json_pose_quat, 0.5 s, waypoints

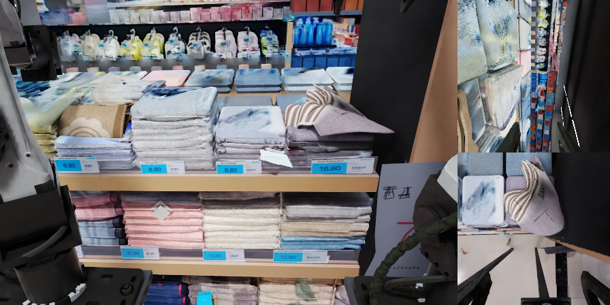R 272 -180 319, 48 -1 -88, 0 -100 1, 93. L 415 414 234, 97 13 -20, 20 4 98, 39. Camera -265 -10 337, 90 8 -44, 7 -100 -3
{"right": {"position": [0.272, -0.180, 0.319], "rotation": [0.005, 0.969, 0.002, 0.248], "gripper": 0.093}, "left": {"position": [0.415, 0.414, 0.234], "rotation": [0.421, 0.507, 0.586, 0.472], "gripper": 0.039}}

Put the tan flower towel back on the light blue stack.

{"left": {"position": [0.383, 0.385, 0.220], "rotation": [0.325, 0.580, 0.653, 0.362], "gripper": 0.080}}
